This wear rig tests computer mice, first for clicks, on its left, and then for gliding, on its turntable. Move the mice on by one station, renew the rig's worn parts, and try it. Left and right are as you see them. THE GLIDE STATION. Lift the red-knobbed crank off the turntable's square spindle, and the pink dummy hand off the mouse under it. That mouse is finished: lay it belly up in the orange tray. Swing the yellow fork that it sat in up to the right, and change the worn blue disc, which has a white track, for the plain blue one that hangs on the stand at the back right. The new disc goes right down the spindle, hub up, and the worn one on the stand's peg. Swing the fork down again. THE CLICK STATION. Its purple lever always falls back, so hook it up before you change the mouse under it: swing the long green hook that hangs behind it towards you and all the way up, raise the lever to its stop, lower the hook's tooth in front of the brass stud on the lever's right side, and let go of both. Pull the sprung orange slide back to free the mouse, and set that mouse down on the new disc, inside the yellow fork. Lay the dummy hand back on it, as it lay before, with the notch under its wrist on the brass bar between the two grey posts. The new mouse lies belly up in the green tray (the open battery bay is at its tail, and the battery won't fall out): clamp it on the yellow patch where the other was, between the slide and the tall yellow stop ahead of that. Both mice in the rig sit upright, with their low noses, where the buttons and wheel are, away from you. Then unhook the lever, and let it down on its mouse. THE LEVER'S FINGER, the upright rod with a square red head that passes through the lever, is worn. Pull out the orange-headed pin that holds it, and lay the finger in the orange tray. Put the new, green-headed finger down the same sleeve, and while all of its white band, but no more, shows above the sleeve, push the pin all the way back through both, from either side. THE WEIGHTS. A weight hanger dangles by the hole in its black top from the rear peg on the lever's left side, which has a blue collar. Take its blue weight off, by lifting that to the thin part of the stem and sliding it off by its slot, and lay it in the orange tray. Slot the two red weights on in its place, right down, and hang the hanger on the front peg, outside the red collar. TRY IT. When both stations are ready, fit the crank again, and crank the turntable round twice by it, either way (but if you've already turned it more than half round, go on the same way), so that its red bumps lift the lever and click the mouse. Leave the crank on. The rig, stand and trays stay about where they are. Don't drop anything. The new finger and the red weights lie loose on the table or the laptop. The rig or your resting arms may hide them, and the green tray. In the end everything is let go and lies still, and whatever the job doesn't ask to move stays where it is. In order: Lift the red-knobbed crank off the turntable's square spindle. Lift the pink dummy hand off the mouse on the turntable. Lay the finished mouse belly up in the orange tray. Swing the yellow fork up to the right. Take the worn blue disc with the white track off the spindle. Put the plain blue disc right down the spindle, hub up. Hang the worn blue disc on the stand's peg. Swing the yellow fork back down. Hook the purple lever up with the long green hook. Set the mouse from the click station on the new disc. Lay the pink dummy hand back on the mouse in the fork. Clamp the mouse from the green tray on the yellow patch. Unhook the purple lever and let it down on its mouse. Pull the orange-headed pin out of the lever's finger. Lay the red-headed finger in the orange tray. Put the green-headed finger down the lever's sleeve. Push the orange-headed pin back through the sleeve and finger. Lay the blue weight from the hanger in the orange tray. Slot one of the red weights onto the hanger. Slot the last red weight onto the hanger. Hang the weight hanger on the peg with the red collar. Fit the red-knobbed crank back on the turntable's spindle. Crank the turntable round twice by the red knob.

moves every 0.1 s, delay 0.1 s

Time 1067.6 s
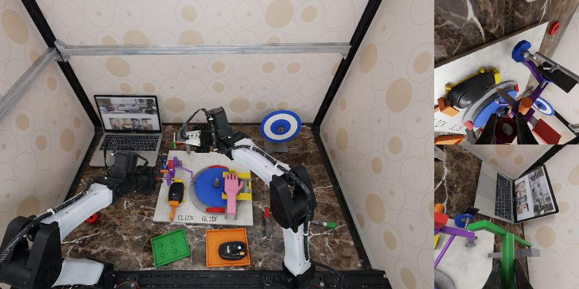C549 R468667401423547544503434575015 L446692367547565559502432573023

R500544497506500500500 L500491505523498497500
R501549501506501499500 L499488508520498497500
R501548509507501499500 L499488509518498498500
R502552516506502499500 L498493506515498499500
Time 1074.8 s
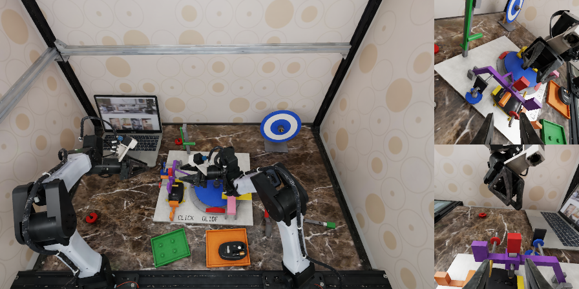C549 R461687372400508503502490600041 L431680374588542519538457418030

R495509509497504499500 L500516489524536516500
R496511509497503499500 L500516489522534516500
R496511509497503499500 L499517489519533516500
R496511509497503499500 L507520487513527513500
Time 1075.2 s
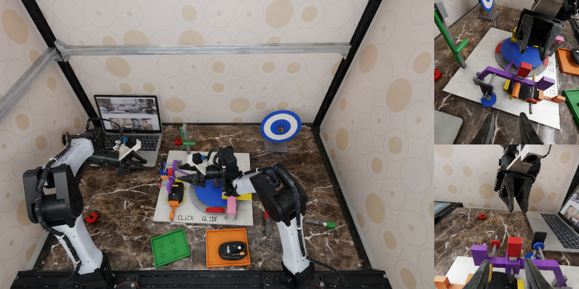C549 R460686372400507503503490599041 L429682378584554506513491401030

R496511508497503499500 L514524487508522510500
R496511508497503499500 L525530486502514505500
R496511508497503499500 L532535489498508503500
R496511508497503499500 L524531491495503501500
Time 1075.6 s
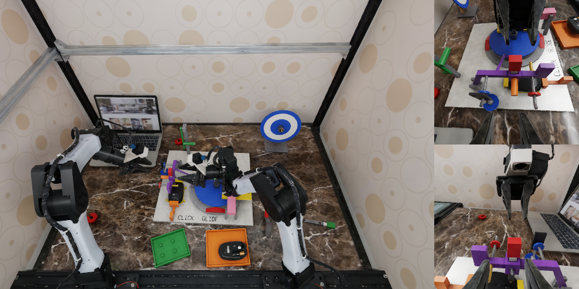C549 R460686372400507503503490599041 L434686377579562498492506400030

R496511508497503499500 L513520495495500501500
R497510507497503499500 L504510498495498500500
R498507505 L501509496494498500500
R499502503 L501509493492498500500
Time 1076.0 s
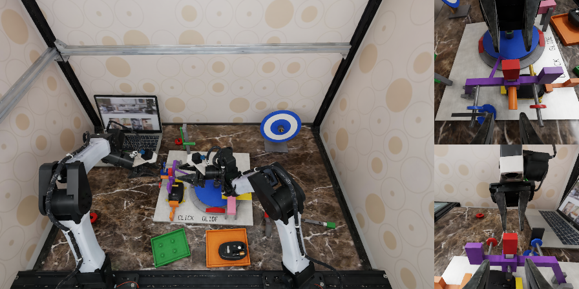C549 R460688374400508506505493600041 L439690377578563497488509401030

L501508492492498500500
L501508491491498500500
L501508491491498499500
L501508491491498499500
L501508491491498499500
L501508491491498499500
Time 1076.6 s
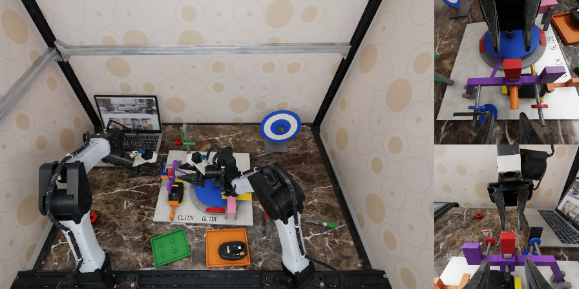C549 R460688374401508507506493600041 L439690377578563497489509401030

L501508491491498499500
L501508491492499499500
L501507492493499499500
L501505495495500500500
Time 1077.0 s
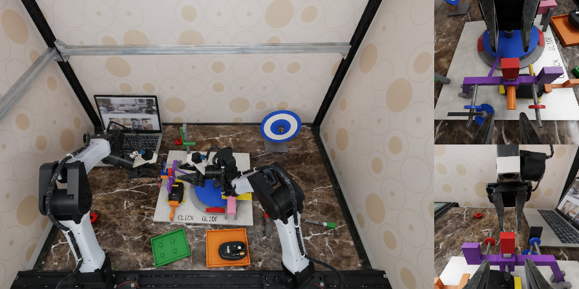C549 R460689374401508507506493600041 L439691376578563496490506401030

L501504496496500500500
L501503497497500500500
L501503497
L501503497
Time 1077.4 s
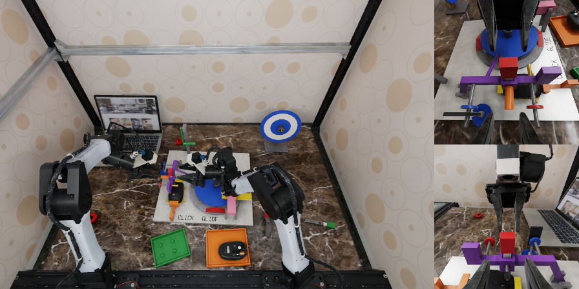C549 R460689374401508507506493600041 L439692376578563495490504401030

L501503497
L501503497
L501503497
L501503497
L500503498
L501502498
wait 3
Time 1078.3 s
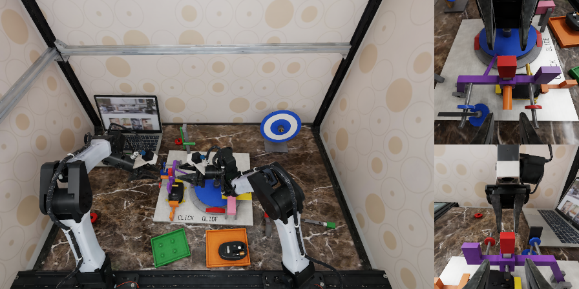C549 R460689374401508507506493600041 L439692375578562494490502401030

R494501500 L505503500
R488501500 L509507500
R484502500 L511509501
R484502498 L512508503
R486503498 L510506505
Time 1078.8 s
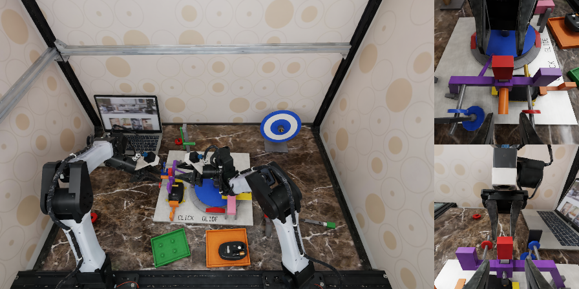C549 R457688375401508507506492599041 L441695374578562492490499400030

R491502499 L506503506
R492503499 L506503506503499500500
R492503498 L507503506
R490504498 L508504505
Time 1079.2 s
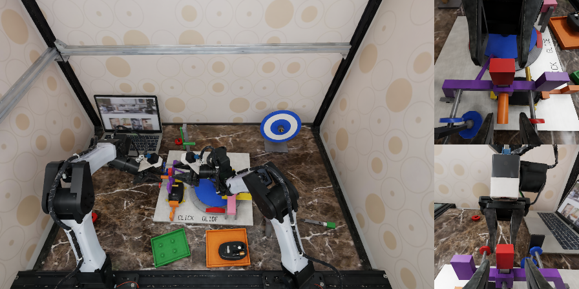C549 R454688376401507507507492599041 L443697374578562492491499400030

R489505498 L508503505503500500500
R492505498 L506502505
R495505498 L504500504
R497504497 L503500504
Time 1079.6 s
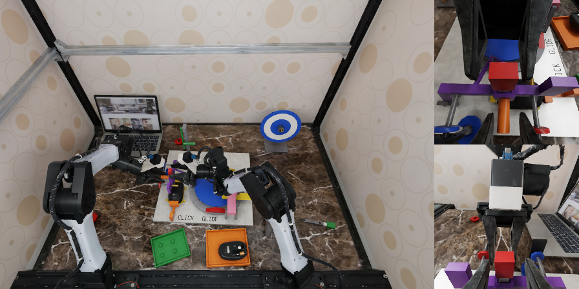C549 R452688376400507507506491599041 L445698374578562493491499400030

R498504497 L502500504
R498504497 L501499504
R498504497 L501499504
R498504497 L501500504
R498504497 L501499504
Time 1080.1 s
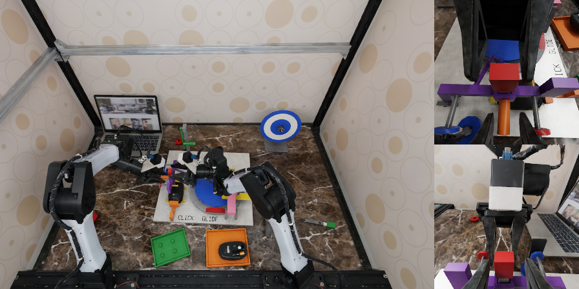C549 R452689376401507507507491599041 L445698374578562493491499400030

R498503497 L501500503
R498502498 L501500504
L501500503
L501499503
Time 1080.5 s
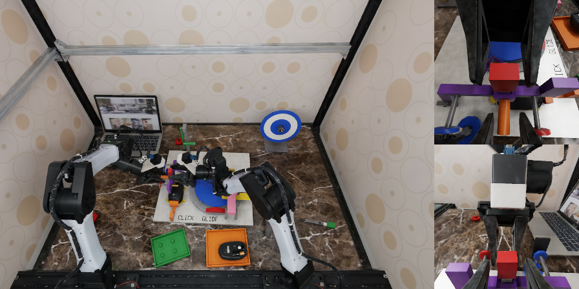C549 R451689375401508507506493600041 L445698374578562493491499400030

L501499504
L501499503
L501499503
L501499503
L501499504
L501499503
L501499503
L501499503
L501499503
L501499503
L501499503
L501499502
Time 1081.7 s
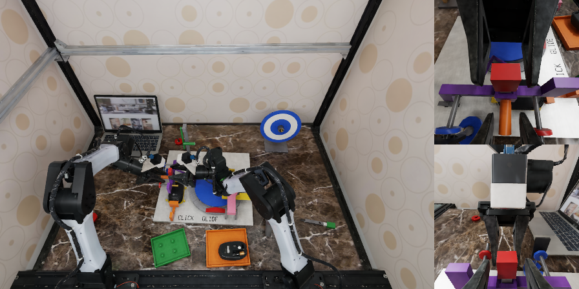C549 R451689375401508507506493600041 L445698375578562493491500400030

hold
hold
hold
L500499501501500500470
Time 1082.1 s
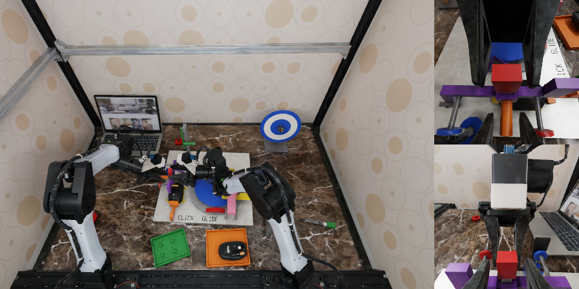C549 R451689375401508507506493600041 L445698375578562494491501400030

L500499501501500500470
L500499501501500500488
L500500500501500500488
L500499500501500500488
L494497502
L488496504
L485496503
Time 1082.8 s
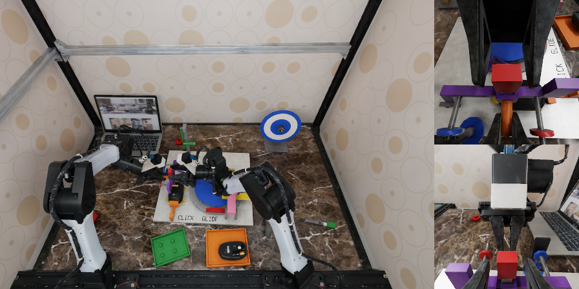C549 R451689375401508507506493600041 L445698375578562494491501400012

L483496503500500500490
L482496502
L483497502
L483497502
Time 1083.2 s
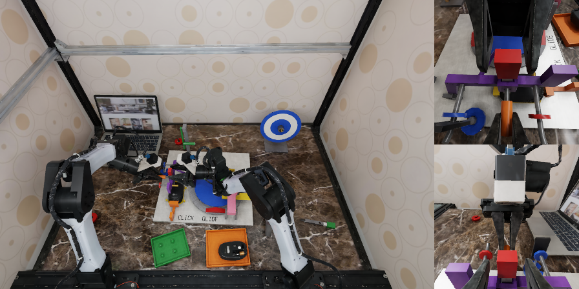C549 R451689375401508507506493600041 L441698375578563494492500400012

L482497502
L479496502
L477497501500500500490
L481497500
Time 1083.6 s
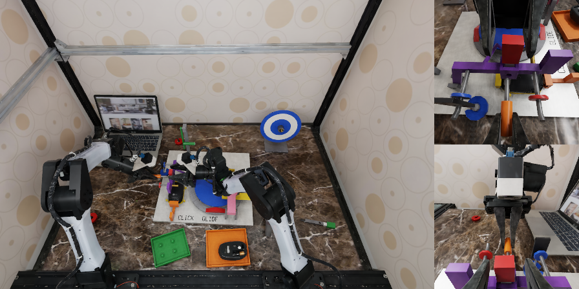C549 R451689375401508507506493600041 L436698376578562494492501400012

L484497498
L486497498
L487497499
L487497499
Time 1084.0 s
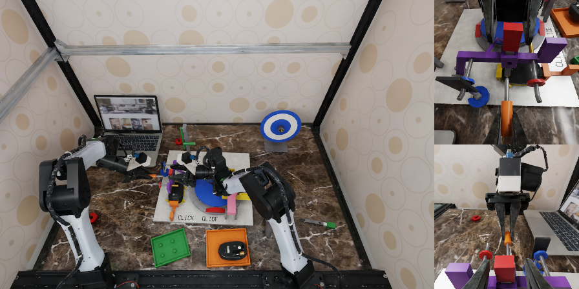C549 R451689375401508507506493600041 L431698376578563495493501400012

L487497499
L490497499
L495499498
L499502496499502500490
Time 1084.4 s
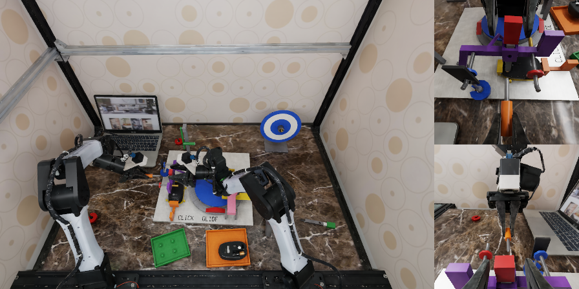C549 R451689375401508507506493600041 L428698376578563495492501400012

L500502496
L500501496
L499501496
L499501496
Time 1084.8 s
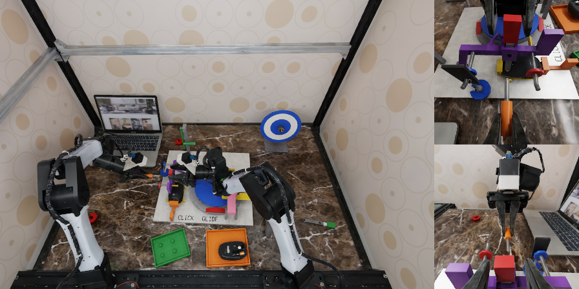C549 R451689375401508507506493600041 L428698376578563495492502400012

L499501496
L499501496
L499501496
L500501497
L500500498
hold
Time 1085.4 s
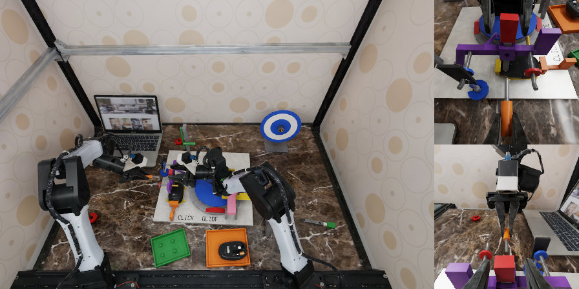C549 R451689375401508507506493600041 L428698376578563493491501400012

hold
hold
hold
R500500500500500500460
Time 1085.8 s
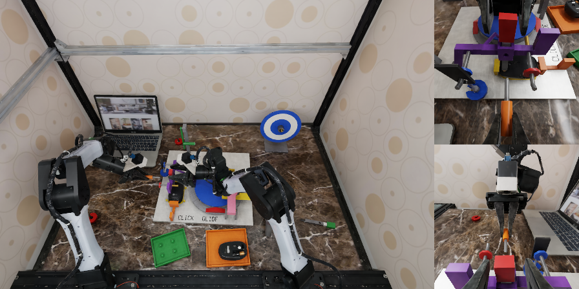C549 R451689375401508507506493600041 L428698375578562493491500400012

R500500500500500500460
R500500500500500500480
R501501501500500500481
R501501500500500500481
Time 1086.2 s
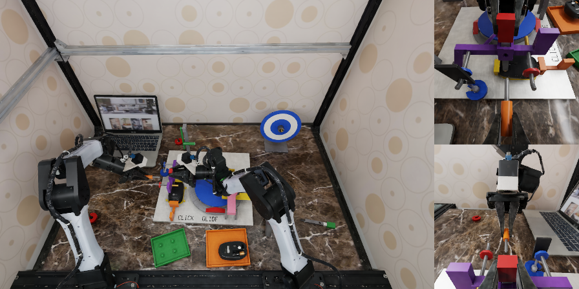C549 R451689375401508506506493600020 L428698375578562493491500400012

R500500500
R500487500
R500475499
R500470499499500499490
R500465498498500499490
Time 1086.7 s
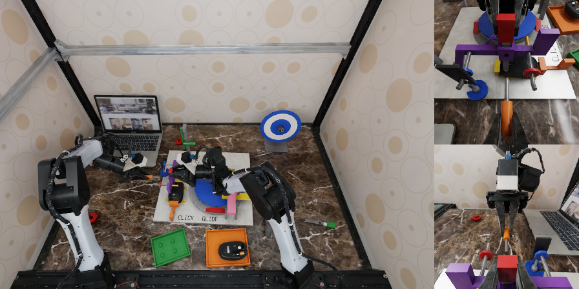C549 R451689375401510506506495600020 L428698375578562493491500400012

R500458497
R501455496
R501451495
R501446493503499503490
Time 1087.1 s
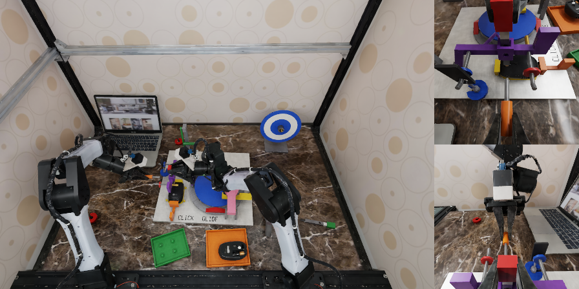C549 R451684376401514508508499600020 L428698375578563493491500400012

R502442492504498503490
R502440491504498503490
R503438490504497503490
R504436489504498502490
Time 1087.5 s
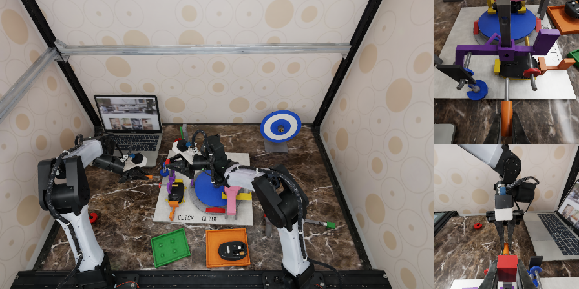C549 R451674375401514508508499600020 L428698375578563493491500400012

R510450483503497495490
R516466476502497488490
R524481467501497479490
R529493462501497472490
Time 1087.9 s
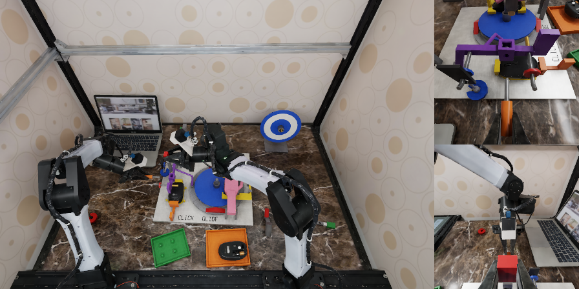C549 R453661372402518507507497600020 L428698375578563493491500400012

R535500455501496465490
R541506451500496460490
R548517445500495456490
R554526441500495454490
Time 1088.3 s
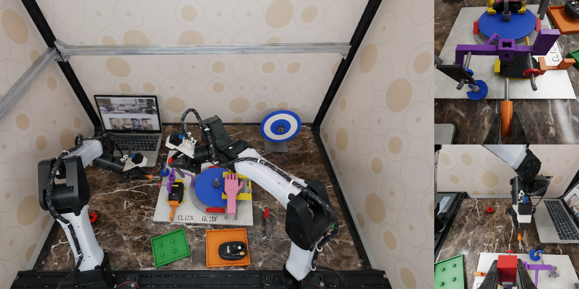C549 R460658362412547505503495600020 L428698375578563493491500400012

R558539440499495453490
R559546441499495454490
R557551447500496457490
R554553453502496460490
